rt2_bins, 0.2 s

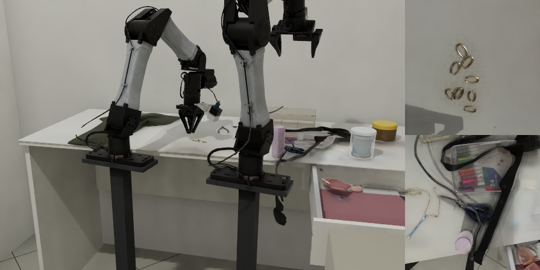R 279 -244 320, 49 1 -87, 0 -100 -1, 95. L 310 113 38, -10 0 -100, -98 16 10, 22. Camera -960 -482 429, 88 38 -28, 40 -92 0

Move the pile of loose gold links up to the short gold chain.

0 128 128 128 128 128 128 0 125 128 126 128 129 127 198
